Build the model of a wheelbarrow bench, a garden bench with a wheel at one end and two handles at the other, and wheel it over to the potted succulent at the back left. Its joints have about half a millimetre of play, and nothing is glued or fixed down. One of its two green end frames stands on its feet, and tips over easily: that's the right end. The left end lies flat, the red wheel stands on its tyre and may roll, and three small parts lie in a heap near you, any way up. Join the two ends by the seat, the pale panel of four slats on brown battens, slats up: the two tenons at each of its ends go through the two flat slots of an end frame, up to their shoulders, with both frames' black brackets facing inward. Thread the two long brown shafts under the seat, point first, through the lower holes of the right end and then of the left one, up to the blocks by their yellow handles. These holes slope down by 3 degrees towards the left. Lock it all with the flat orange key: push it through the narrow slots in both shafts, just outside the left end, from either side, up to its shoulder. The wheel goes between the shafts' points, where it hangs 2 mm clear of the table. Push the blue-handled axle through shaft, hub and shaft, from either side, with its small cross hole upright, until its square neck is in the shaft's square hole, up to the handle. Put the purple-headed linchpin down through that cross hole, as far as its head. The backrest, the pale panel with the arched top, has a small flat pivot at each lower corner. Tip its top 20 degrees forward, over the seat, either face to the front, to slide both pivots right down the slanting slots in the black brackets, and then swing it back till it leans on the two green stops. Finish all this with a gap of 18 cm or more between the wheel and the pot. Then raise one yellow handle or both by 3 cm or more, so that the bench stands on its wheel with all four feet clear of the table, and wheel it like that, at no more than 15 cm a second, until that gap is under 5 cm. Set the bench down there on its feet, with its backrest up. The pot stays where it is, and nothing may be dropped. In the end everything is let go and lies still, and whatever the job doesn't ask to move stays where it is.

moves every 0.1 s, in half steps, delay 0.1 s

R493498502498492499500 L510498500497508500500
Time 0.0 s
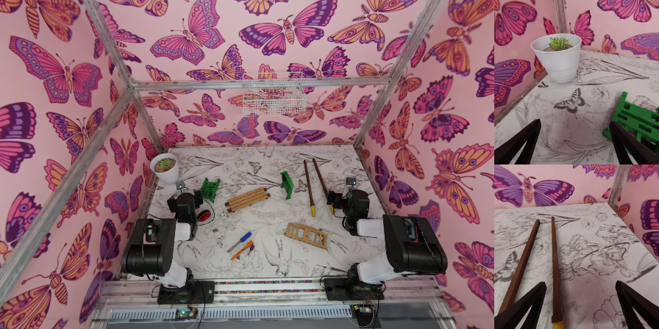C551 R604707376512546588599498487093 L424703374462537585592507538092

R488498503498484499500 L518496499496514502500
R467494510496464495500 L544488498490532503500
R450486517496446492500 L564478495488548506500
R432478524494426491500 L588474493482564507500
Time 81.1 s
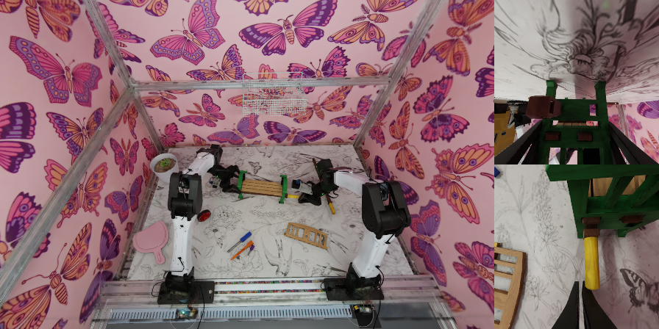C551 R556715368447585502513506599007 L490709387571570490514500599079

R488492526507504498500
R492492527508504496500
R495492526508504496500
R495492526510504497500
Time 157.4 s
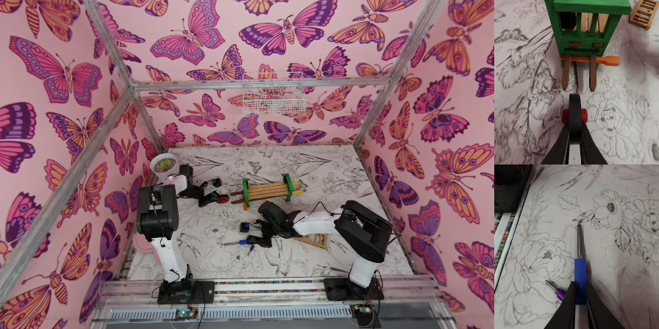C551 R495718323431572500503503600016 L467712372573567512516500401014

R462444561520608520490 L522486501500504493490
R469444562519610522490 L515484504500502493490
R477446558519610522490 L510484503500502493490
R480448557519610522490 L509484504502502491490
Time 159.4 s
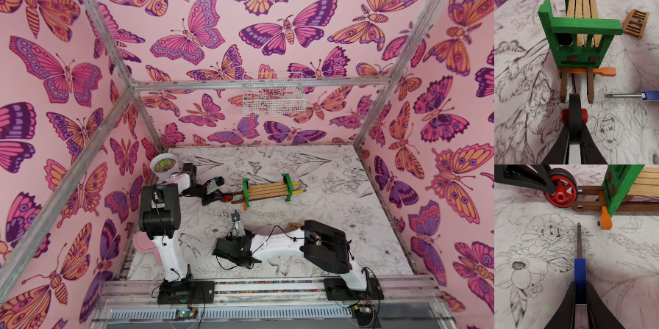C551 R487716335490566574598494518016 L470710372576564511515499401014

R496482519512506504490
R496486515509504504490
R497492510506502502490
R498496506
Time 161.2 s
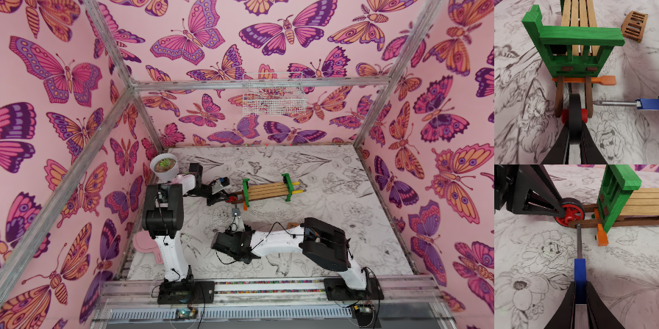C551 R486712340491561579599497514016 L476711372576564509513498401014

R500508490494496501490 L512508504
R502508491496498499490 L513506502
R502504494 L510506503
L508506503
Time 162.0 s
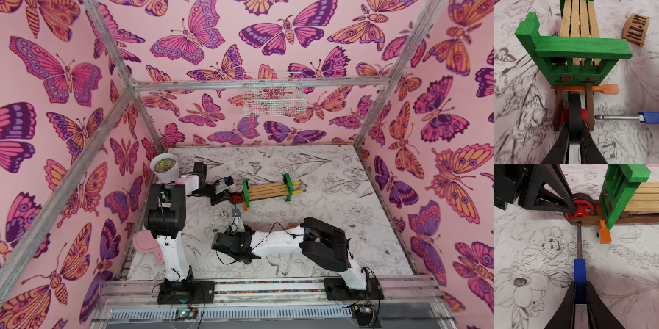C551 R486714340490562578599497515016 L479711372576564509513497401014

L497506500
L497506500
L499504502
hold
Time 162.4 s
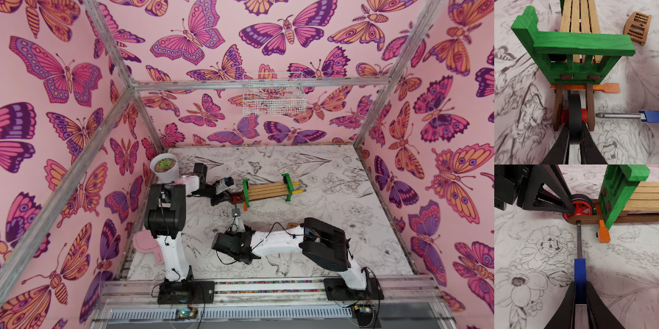C551 R486714339490563577599496515016 L479712372576565509514498401014

hold
L499496502
L499496502
L499496502
L499496502
L499496502
L499496502
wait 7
R499498502
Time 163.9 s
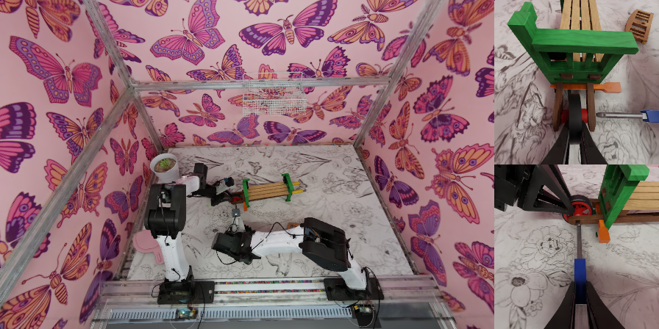C551 R486714339490563577599497515016 L479712372575565509514498401014

R499498502 L500496500503500500490
R498498506
R497498508499498502490
R497496508
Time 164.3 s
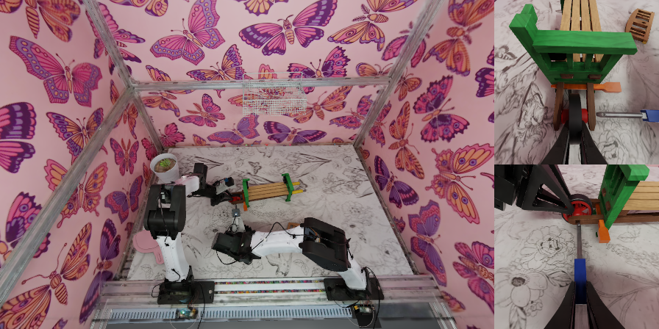C551 R486714339490563577599497515016 L479712372575565510514499401014

R496496509
R494496508
R492496507
R490496503
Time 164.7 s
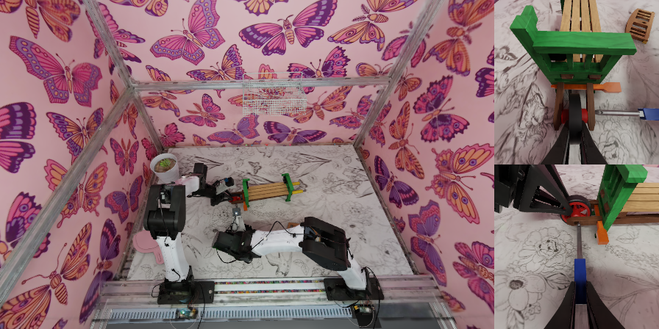C551 R487714340491563577599496515016 L479712372575565510514500401014

R490496503
R490496503
R490496503
R490496503
R493496502
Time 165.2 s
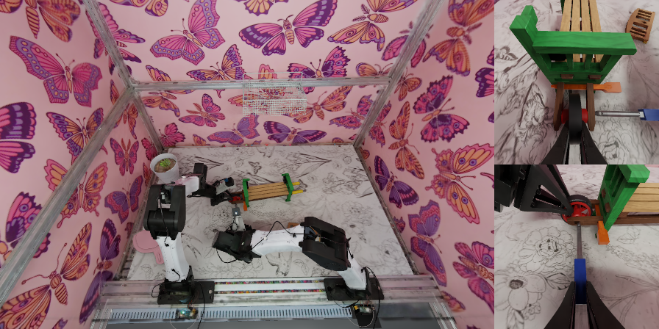C551 R486714341490563577599496516016 L479712373575565510514500401014

R494496501
hold
hold
hold
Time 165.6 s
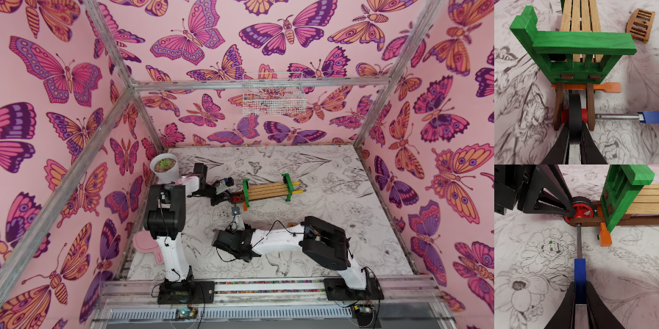C551 R486714341489563577599497516016 L479712373575565510514500401014

hold
R500498500
R502498504
R499498512
R498498516
R498498523
R498500523
R496500522
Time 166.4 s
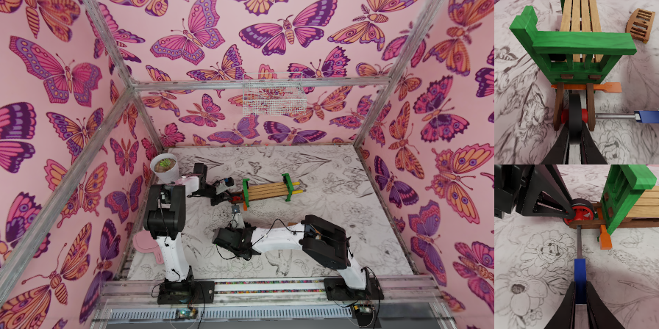C551 R486713343489564576599497516016 L479712373575565510514500401014

R494500521
R494500521
R494500521
R496502519
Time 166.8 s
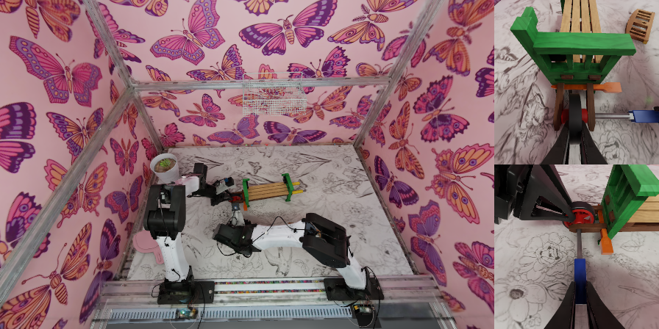C551 R486713345489565575599497517016 L479712373575565511514500401014

R494502518
R495502516
R494502515504502501490
R495502514504504501490
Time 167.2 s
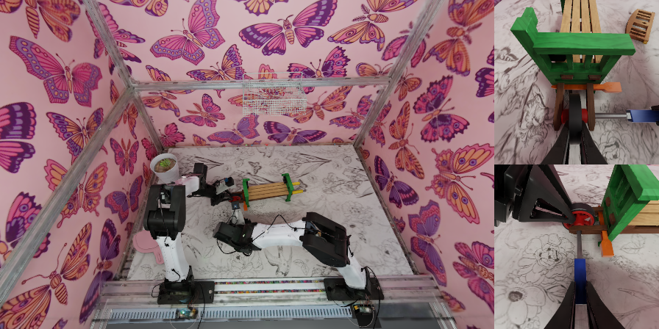C551 R486713346489565575598497517016 L479712373575565511514500401014

R493502512506504502490
R493502512506504502490
R493502512506504502490
R494502511506504502490
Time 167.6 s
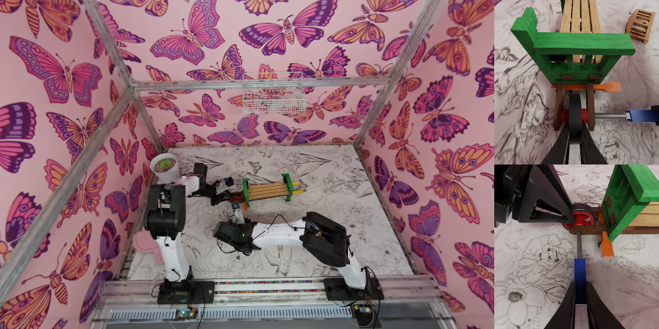C551 R485713346489565575598497517016 L479712373575565511514500401014

R496502509506502502490
R498502503
R499500504
hold
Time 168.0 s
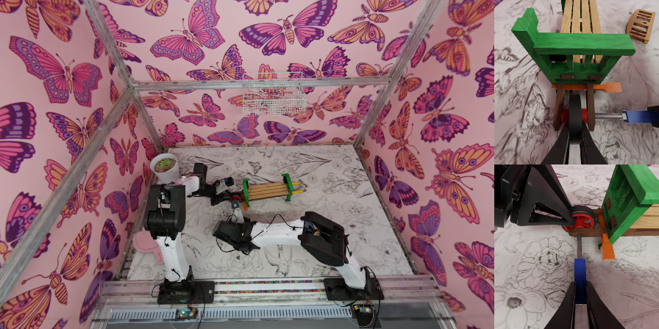C551 R485713347489564576599498516016 L479712373575565511514501401014

hold
hold
hold
L501502498498500499514
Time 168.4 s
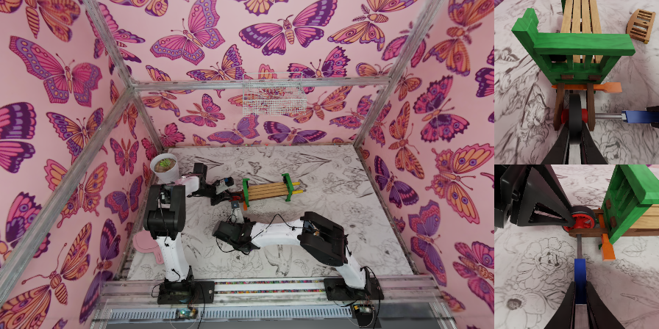C551 R485713348489563577599498516016 L479712373575565511514501401014

L501502498498500499510
L501502498500500500509
R504502498
R504502498
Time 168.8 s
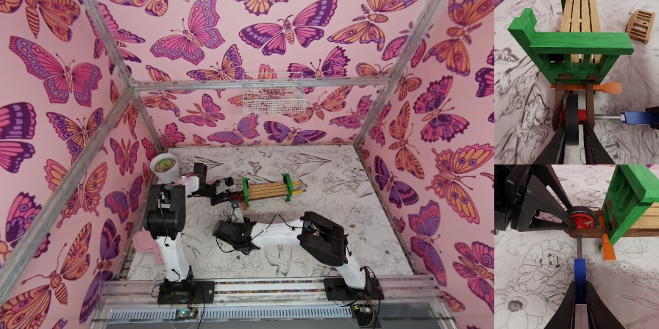C551 R485713348489563577599498516016 L479712373575565511514501401023

R504502498
R504502498
R504502498
L493496500
L486492502
L476482502
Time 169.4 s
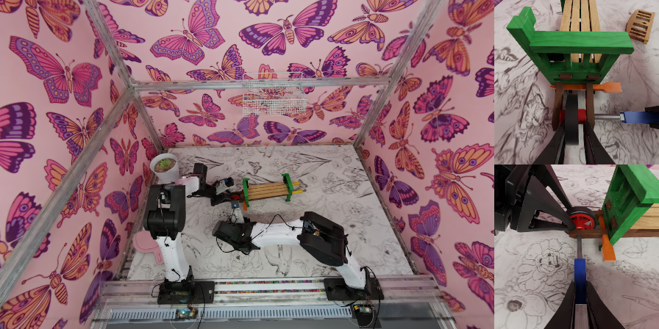C551 R485713348489563577599498516016 L479712373575565511514500401023

L468472503
L463466522
L463462542507500500500
L479468562507502500500
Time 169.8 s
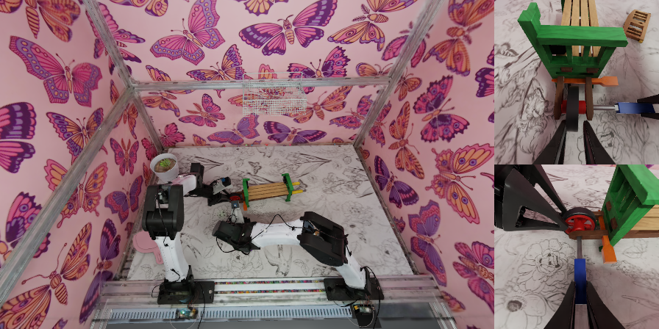C551 R485713348489563577599498516016 L475708374575565511514500401023

L491488568
L511510558494502508500
L528520543489500514500
L541522526490500520493
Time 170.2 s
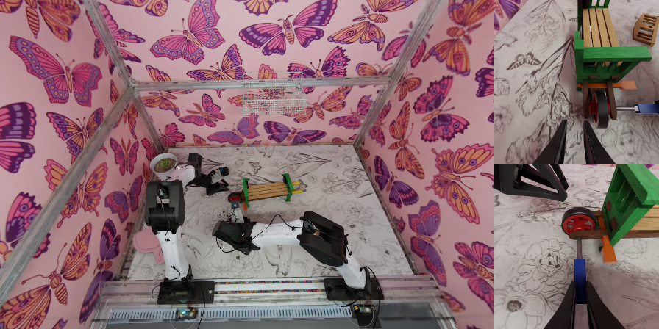C551 R485713348489563577599498516016 L475705383574566511513502401023

L551526518492498524493
L542538517492496521487
L532548521493494520490
L518550523495492514494
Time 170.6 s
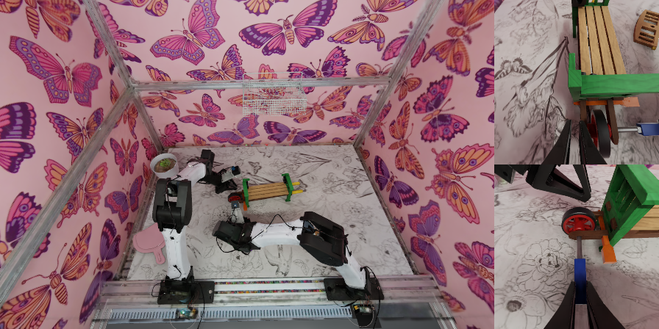C551 R485713348489563577599498516016 L485707382570571506510499400006

L510546523500492510500
L507534518502494507500
L504530508502494507500
L499528504502496507500
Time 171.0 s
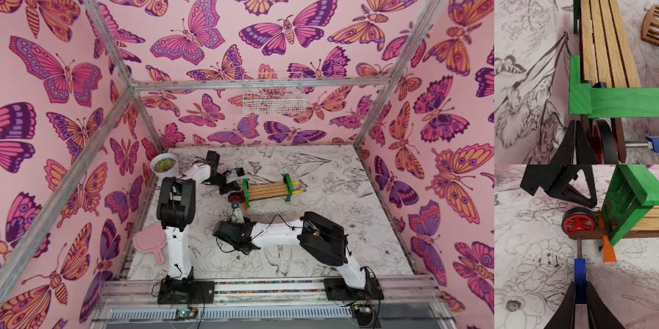C551 R485713348489563577599498516016 L488711383568573506511498401004

L496522505502496507500
R499498502 L494514508502496507500
R498498506 L494510508502496507500
R498498513 L495508506501496506500
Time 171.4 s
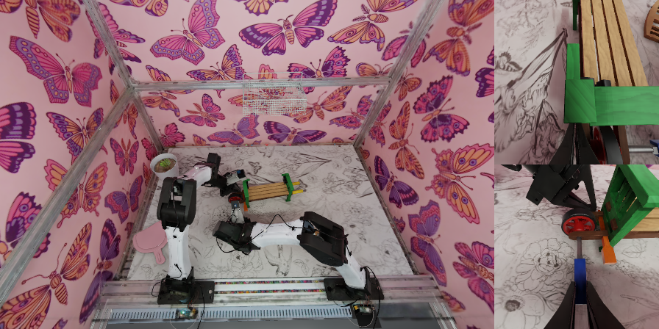C551 R485714348489563577599497516016 L488713383568573507512498401004

R493498520 L495508506501498506500
R491498528 L495508506501498506500
R490498537 L495506506501498506500
R486498542 L496506505
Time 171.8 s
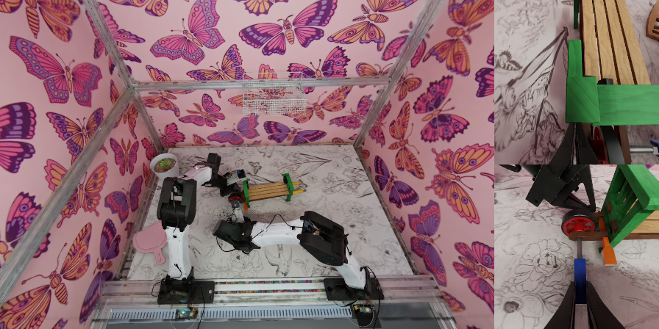C551 R485713349489563577599497516016 L488713383567574508513499401004

R484498541 L498504503
R484500535
R484500531
R483500530502500501490
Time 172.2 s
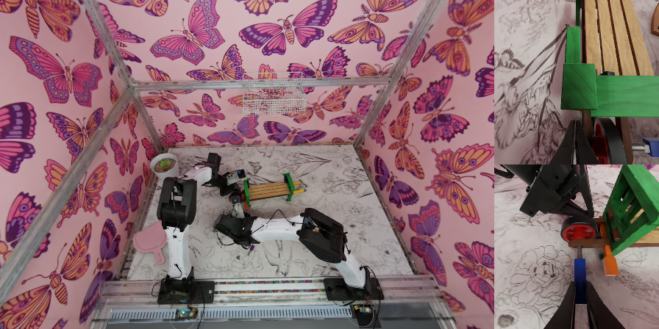C551 R485713353490564576599496516016 L487713384566575509513500401004

R481500528
R483500530
R484500528
R484500525
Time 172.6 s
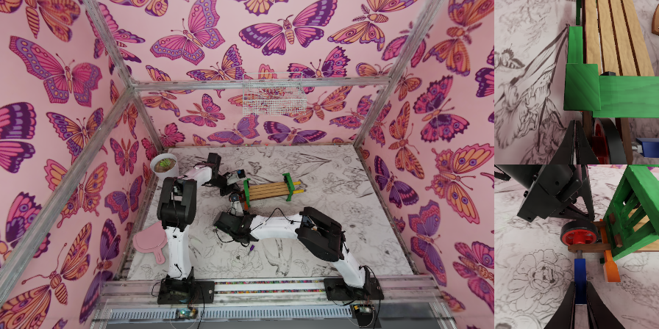C551 R485713355491564576599496516016 L487713384566575509514500401003

R485500524
R484500521
R484500518
R484500515
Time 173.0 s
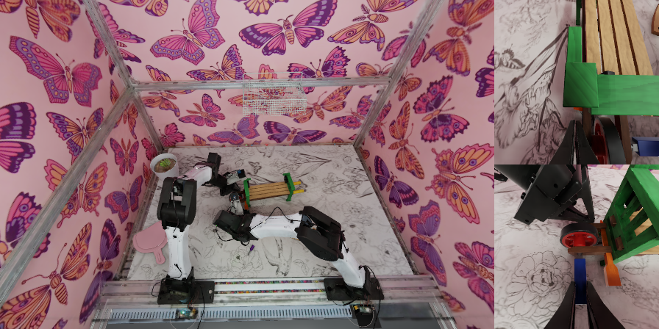C551 R485713356491564576599495516016 L487713384566575509514500401003

R484500515
R484500515
R485500514
R488498506
R489498502
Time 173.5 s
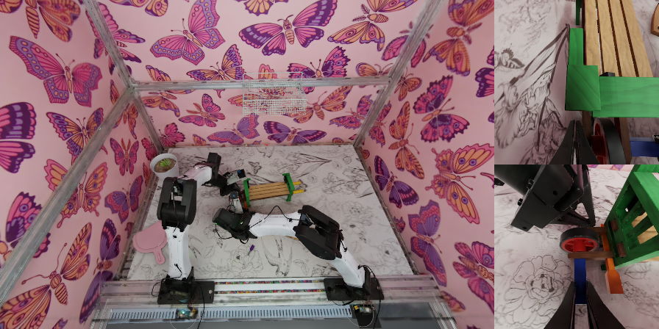C551 R484714358491564577599495515016 L487713384566575509514500401003

R492498501
R492498501
R492498501
R493498500
R493498500
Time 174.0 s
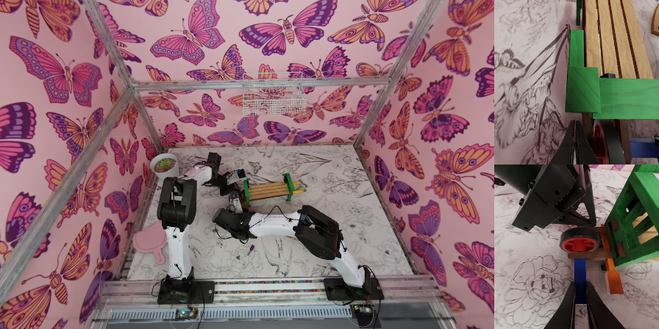C551 R484714358491563577599496515016 L487713384566575509514500401003

R493498500
R494498498
R496498499
R496498499
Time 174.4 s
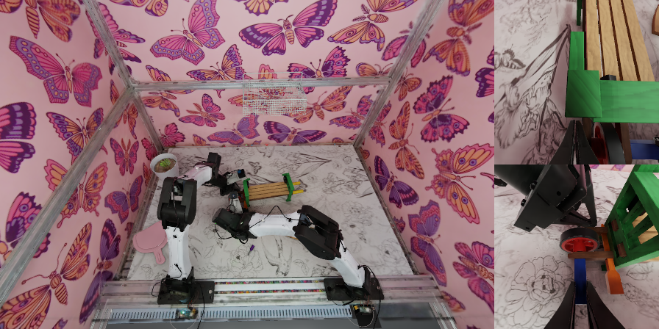C551 R484714358491563577599496515016 L487713384566575509514500401003

R496498499
R496498499
R496498499
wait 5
R497498500500500503519
R497498500502500501519
R500498500500500500516
R518516493494500491500
R530528487492500484500
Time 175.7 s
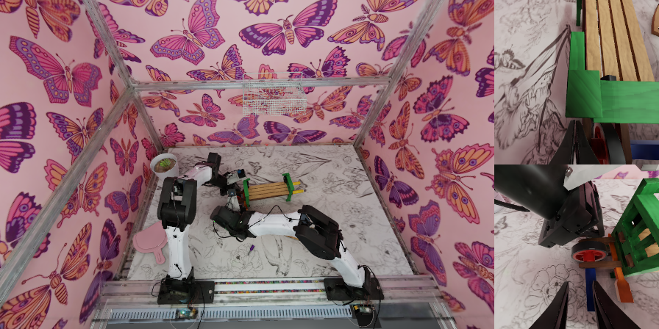C551 R479710360485559579599504516033 L487713384566575509513500401003

R530530487492500484500
R528528486492500484500
R524524488494500488500
R515508484496500492500
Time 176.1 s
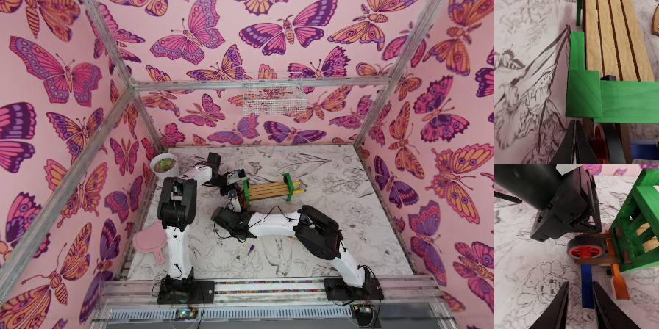C551 R482712359489562578599498516033 L487713384566575509513500401003

R507492478
R508466466497500500500 L493498502
R509446452 L491494506
R538434446487508508500 L483480510
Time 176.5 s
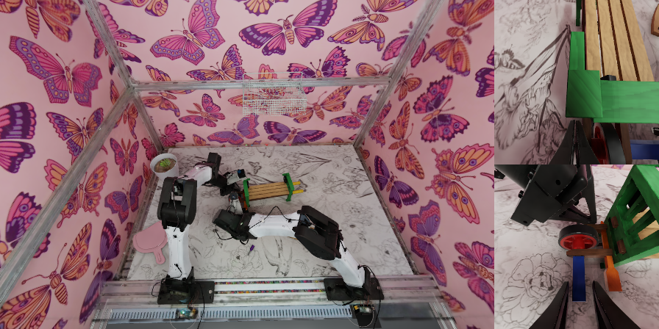C551 R485714355492565576598493516033 L487713384566574508513499401003

R566426449476514512500 L476466515502500501500
R613444460454524515506 L466444512
R644468461436528515506 L458426513508498503500
R671492466423532512500 L467422490504492511512
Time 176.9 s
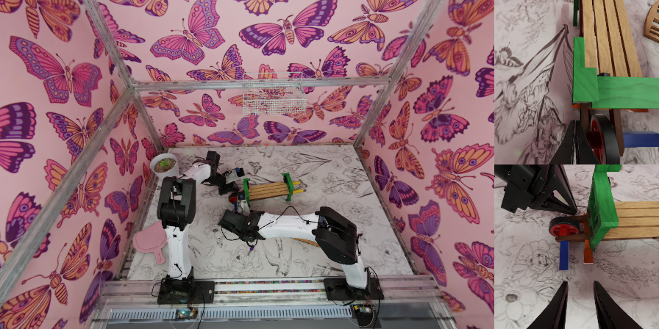C551 R498705348494576564599500510038 L485710383566575504513494401003

R674504461416534512500 L481416468501484518512
R667510448413530512500 L505424434495470534517
R657512441414526515500 L521444406485458546511
R652514437414524515500 L532470384477448558510
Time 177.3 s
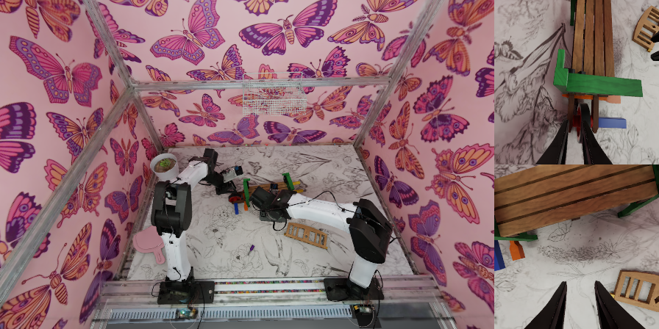C551 R528706347500595530599504487038 L486702372557582503522489403025

R648512436415522516500 L529488384475438564500
R634510438420518517500 L520502387474430568500
R624506438424514518500 L514508391474426571500
R588498443440506517500 L512516391477424570500
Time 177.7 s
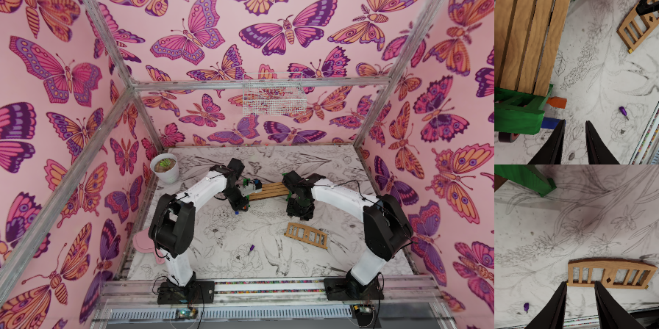C551 R554709343495600492595502468038 L497703348528596494545481413029

R558498449452500514500 L513522390477422570500
R522500457467494510500 L513524400480426567500
R502498467480492507500 L516526409482430564500
R497496478488494506500 L509514442493442550500
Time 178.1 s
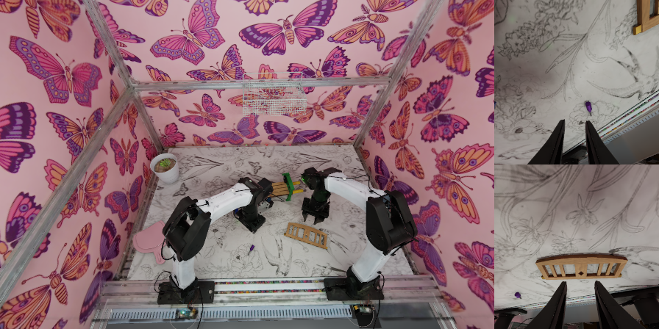C551 R562710339490597477594501465038 L503709327498598479573487433029

R498496483490496503500 L503502462500454537500
R499496484492498501500 L496490492506468522500
R499496484492498501500 L494488511510480513500
R498496489493498502500 L496488519511490508500
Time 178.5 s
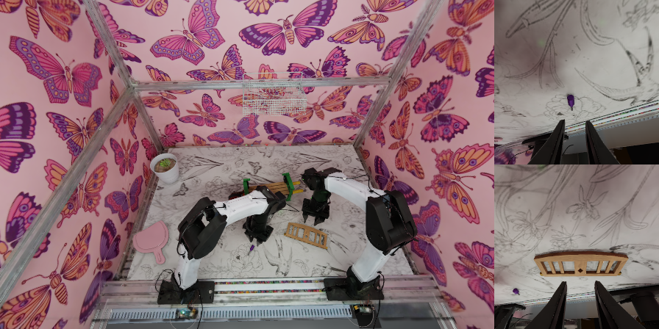C551 R562710338490596475594501466038 L504711319488595473584495446029

R498498493 L496490522512494504500
L498490523512496504500
L498490523512498501500
L497490520512500501500
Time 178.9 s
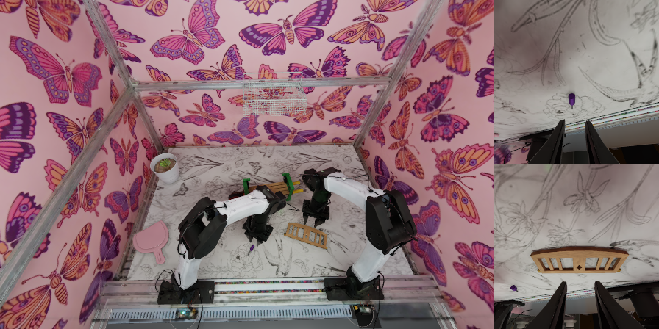C551 R562710337489595472594501467038 L504710320487596474586497448029

R499498504 L496494515509500502500
R499498504 L497494510
R499498504 L500494507
L502494504
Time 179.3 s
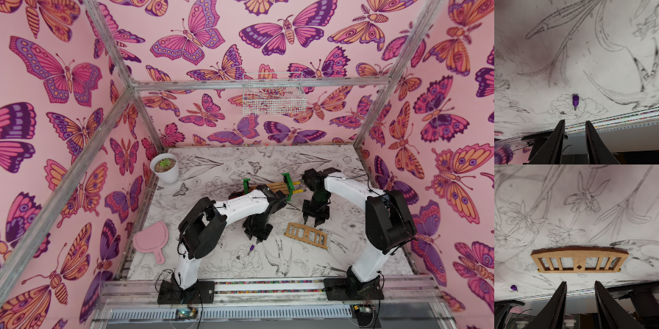C551 R562709337489595472594501467038 L503710322486596477585500448029

L502496501
L502496501
L502496501
L502496501
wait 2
R500506497 L500502497
R498510496501502498500 L500506497
R497522490 L496518495
R495534484498504499500 L496530492
R493544480 L494542488
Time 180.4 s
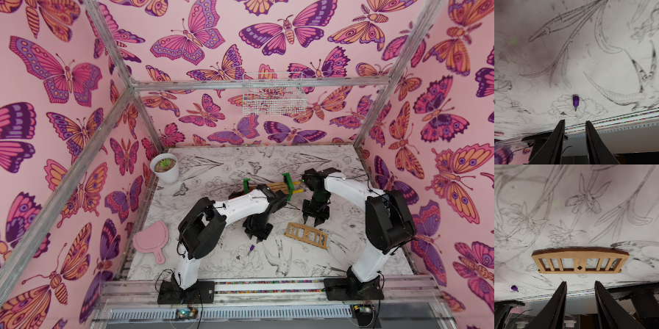C551 R562711336489595472594501467038 L503711322486596477585501448029

R492544484 L496546489
R490540490 L499544492500502497500
R491530496 L502532494
R491526496 L503530492
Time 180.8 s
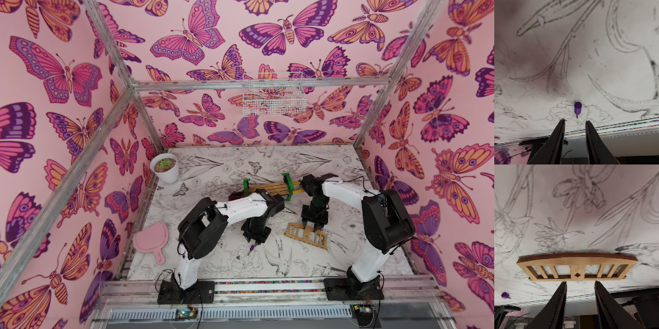C551 R561716334490595471594500467038 L502715321486596477586501448029

R492526494 L502528491
R493528492 L500532490
R493528492 L498532489
R495522494 L500528490
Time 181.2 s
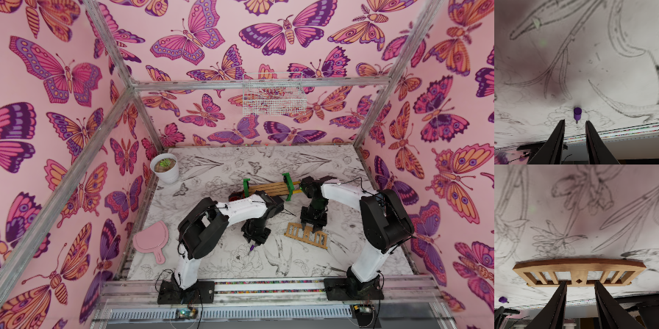C551 R561719333489595471594500467038 L502717321487597478586500448029

R493520492 L498528489
R493520492 L498528489
R494518491 L498526489
R496514492 L497524490
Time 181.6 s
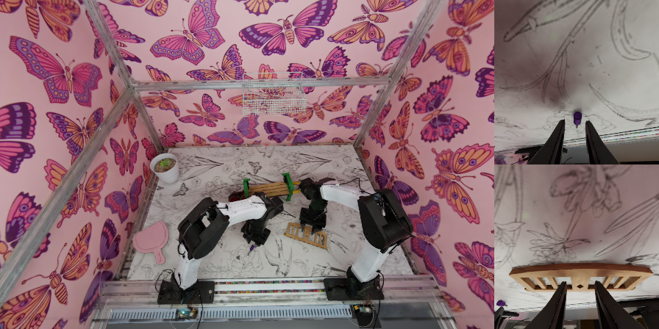C551 R560720333489595472594501467038 L502719321487597478586500448029

R496512495 L497520490
R496510495 L497520490
R498510493 L497520488
R498508493 L496520489
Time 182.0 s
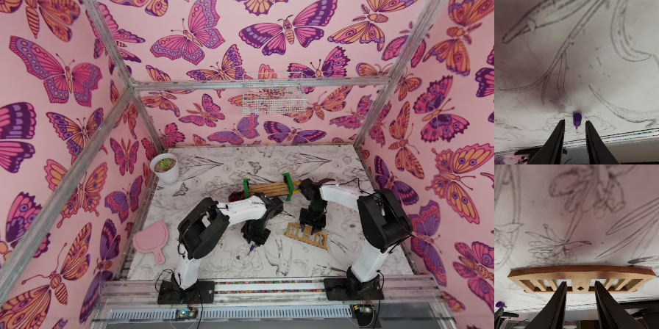C551 R560721333489595472594501467038 L502719321487597479586500448029

R498506493 L497518490
R497504498 L499514492
L501510496
L499508494
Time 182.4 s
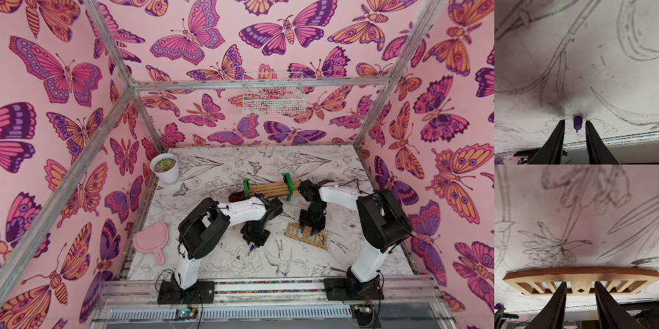C551 R560722332489595472594501466038 L501721320487597478585500448029

L500504497
hold
hold
hold
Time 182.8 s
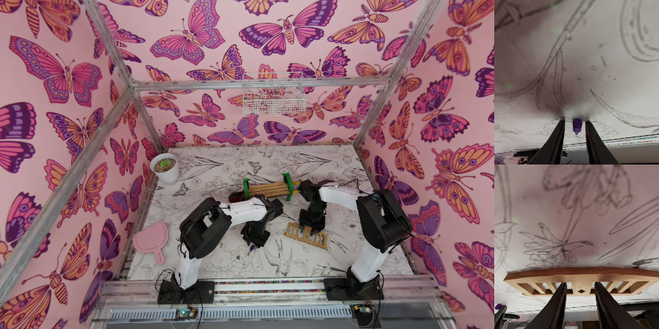C551 R560722332489595472594501465038 L501721320486597478585500448029

hold
R501500498499500502461 L498500499500500500470
R501500498499500502461 L498500499500500500470
R500500500500500500477 L500500500500500500488
R502498501500500500477 L500500500500500500489
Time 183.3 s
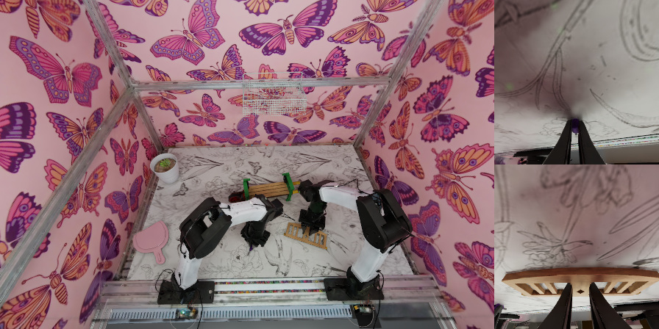C551 R560722332489595472594501465024 L501721320486597478585500448011

R502498501500500500477 L500500500500500500489
L500500500500500500489
R502492501 L500492500
R502484501 L500484500
R498464506506500499490 L497458500
R493446512511498498490 L497432500
R480426530532494497490 L500388503
R466412545552492497490 L501354506
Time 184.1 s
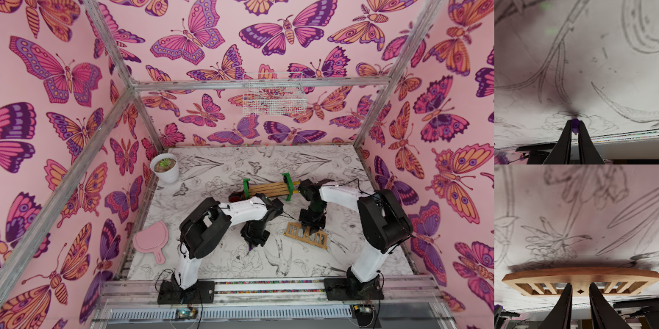C551 R559718333489596474594502467023 L501717320484596476585501448011

R456410559570490493490 L491342516508502489490
R452414574583492492490 L474348521511506486490
R447418590593492492490 L460386540519514474490
R447418600600494493490 L454420565529518462490
